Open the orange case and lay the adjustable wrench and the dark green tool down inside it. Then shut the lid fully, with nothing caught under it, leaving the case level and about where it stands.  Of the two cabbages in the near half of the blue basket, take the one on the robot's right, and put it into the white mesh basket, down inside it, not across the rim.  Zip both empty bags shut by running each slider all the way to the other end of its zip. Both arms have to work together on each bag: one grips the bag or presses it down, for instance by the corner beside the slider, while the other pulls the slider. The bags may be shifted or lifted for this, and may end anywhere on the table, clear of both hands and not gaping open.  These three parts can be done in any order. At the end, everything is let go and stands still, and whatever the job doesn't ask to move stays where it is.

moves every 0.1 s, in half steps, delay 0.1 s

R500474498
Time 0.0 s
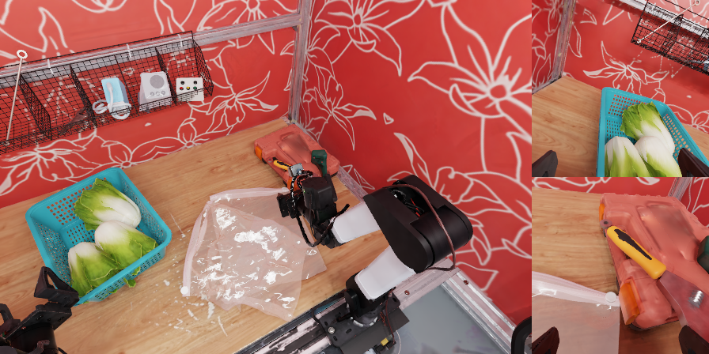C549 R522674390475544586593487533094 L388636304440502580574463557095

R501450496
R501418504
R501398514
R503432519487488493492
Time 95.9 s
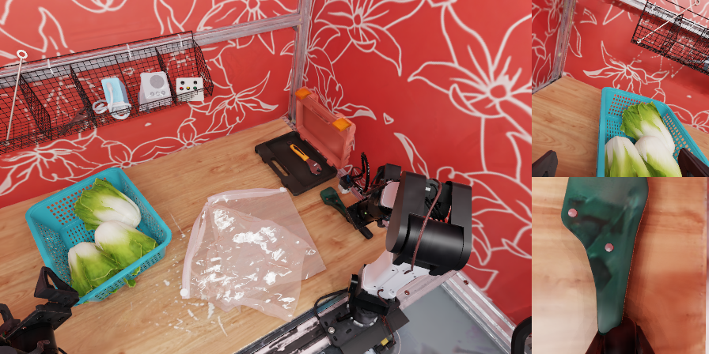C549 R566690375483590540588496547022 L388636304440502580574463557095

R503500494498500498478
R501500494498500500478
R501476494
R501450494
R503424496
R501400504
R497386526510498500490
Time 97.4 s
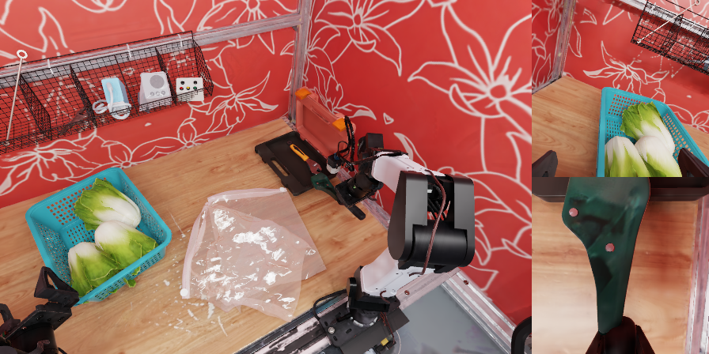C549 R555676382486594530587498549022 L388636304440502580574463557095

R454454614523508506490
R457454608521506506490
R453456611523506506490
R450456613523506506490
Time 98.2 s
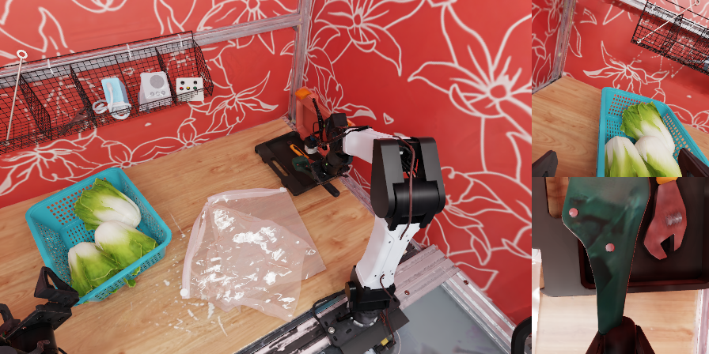C549 R542676404487594531588496546022 L388636304440502580574463557095

R451462601519504508490
R451464601517504507490
R458464592517504507490
R454464595519502508490
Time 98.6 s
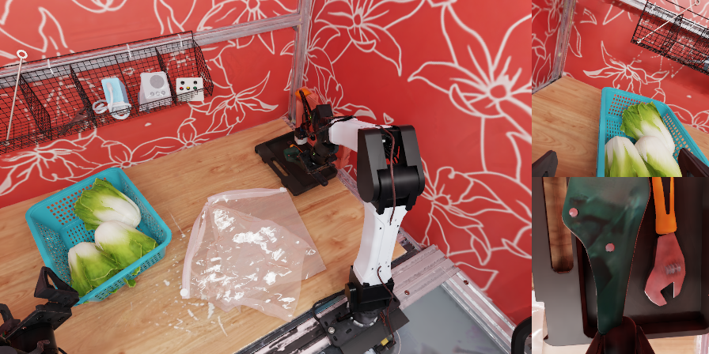C549 R535677415488594532589496546022 L388636304440502580574463557095

R452466595517502507490
R457464590517502507490
R459480586517502507490
R466494573515502507490
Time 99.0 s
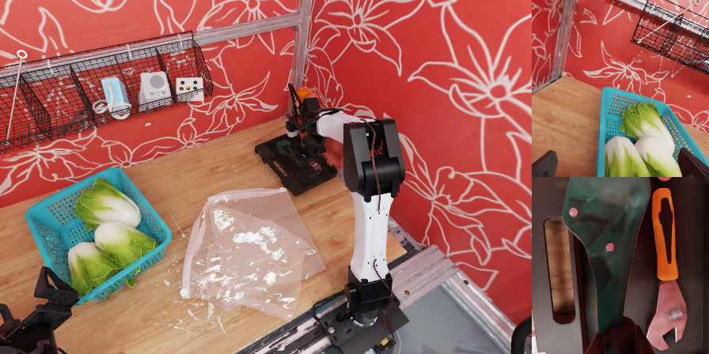C549 R529679424488594533589495545022 L388636304440502580574463557095

R474490564515502507490
R484498552517500507490
R490496545519500508490
R493494546523500508490
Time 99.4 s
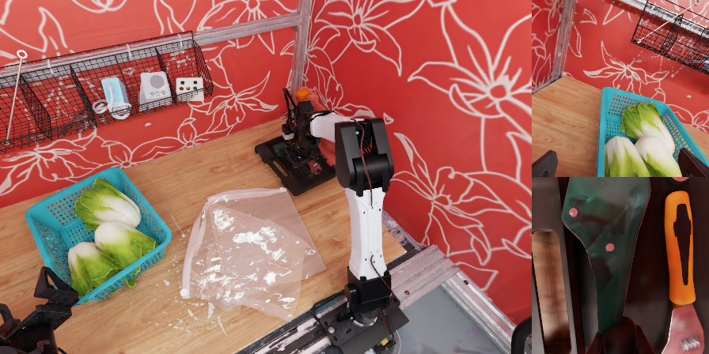C549 R528684426489594531589496545022 L388636304440502580574463557095

R494492542521500508490
R495496540517500507490
R494494544517500507490
R494496542517500507490
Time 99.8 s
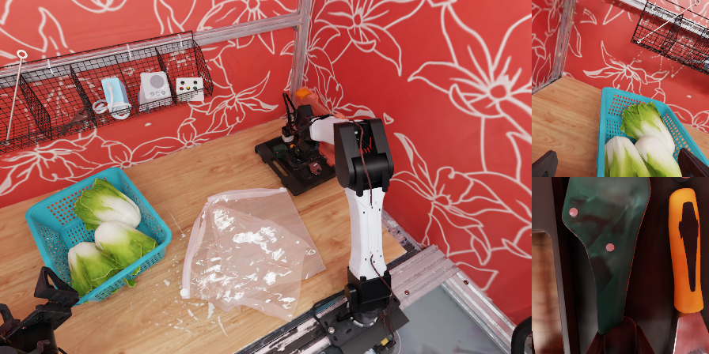C549 R528687426488594533589495545022 L388636304440502580574463557095

R495494536515500507490
R496498532513500507490
R495502528511500506490
R495506526511500506490
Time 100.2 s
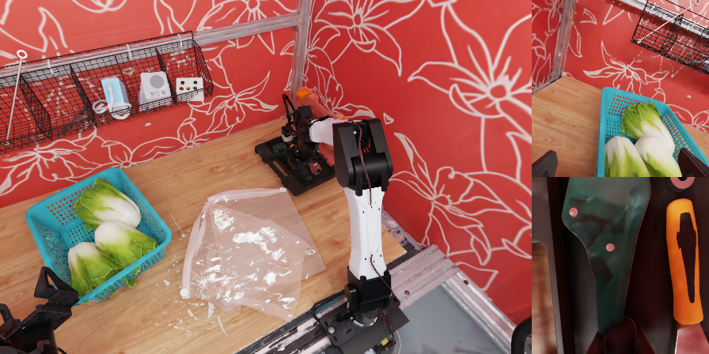C549 R527688428488593536589495545022 L388636304440502580574463557095

R496512524509500506490
R498508522507500505490
R498506520505500505490
R499504516503500505490
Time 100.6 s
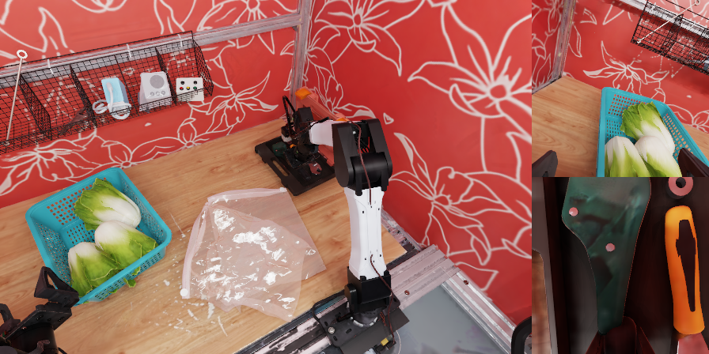C549 R527689429487592538589494545022 L388636304440502580574463557095

R499504514
R499504514
R497504514
R496502511
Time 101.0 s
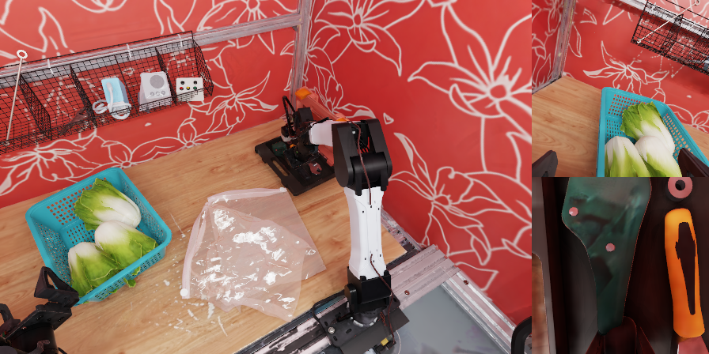C549 R527689430487591539589494545022 L388636304440502580574463557095

R499500508
R499498506
R499498504
hold
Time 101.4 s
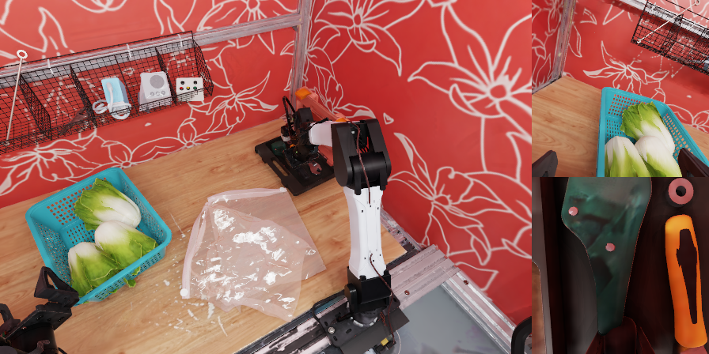C549 R526689431485591539589495545022 L388636304440502580574463557095

hold
hold
R500496500500500500515
R500496500500500500515
R500470500500500500514
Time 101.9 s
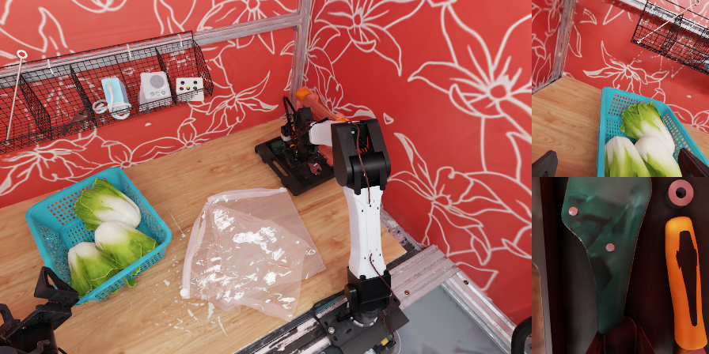C549 R526689431485591539589495545036 L388636304440502580574463557095

R502446498
R500416498
R501396496
R494372489
